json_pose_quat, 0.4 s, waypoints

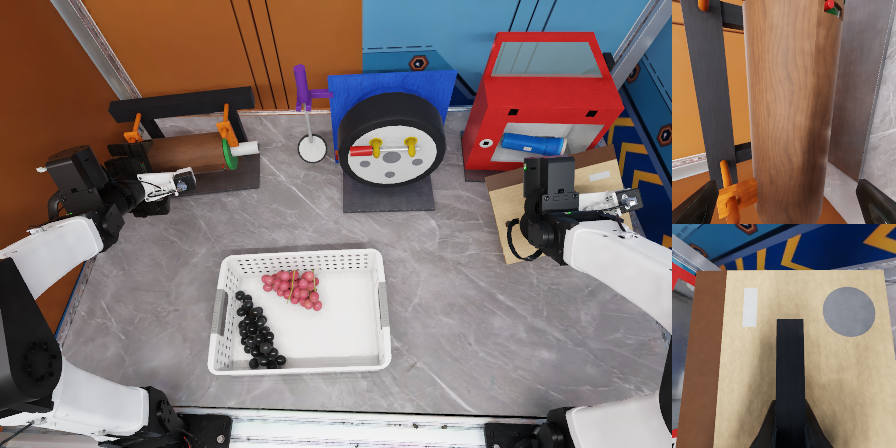R 391 -379 105, 57 -56 -60, -81 -24 -53, 16. L 460 393 143, 87 -6 -48, -49 -7 -87, 98. Camera -5 -11 720, 50 7 -86, 3 -100 -6
{"right": {"position": [0.391, -0.379, 0.105], "rotation": [0.012, 0.650, -0.615, 0.447], "gripper": 0.016}, "left": {"position": [0.460, 0.393, 0.143], "rotation": [0.326, -0.619, 0.599, -0.389], "gripper": 0.098}}

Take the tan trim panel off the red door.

{"right": {"position": [0.297, -0.387, 0.063], "rotation": [0.138, 0.784, -0.542, 0.269], "gripper": 0.000}, "left": {"gripper": 0.099}}
